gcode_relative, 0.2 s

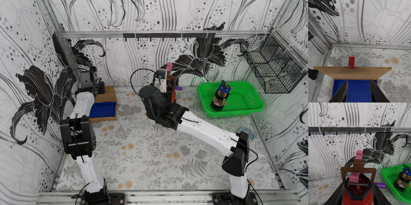R 392 26 394, 97 -23 -10, -23 -97 -1, 46. L 561 388 206, 79 5 -62, 5 -100 -1, 33. Camera -143 68 919, 63 0 -78, -1 -100 0

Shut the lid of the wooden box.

T1 G91 G1 X0.0 Y0.0 Z0.0 A0.0 B0.0 C0.0 S46.3
T2 G91 G1 X4.3 Y4.3 Z2.2 A0.0 B0.0 C0.0 S31.7
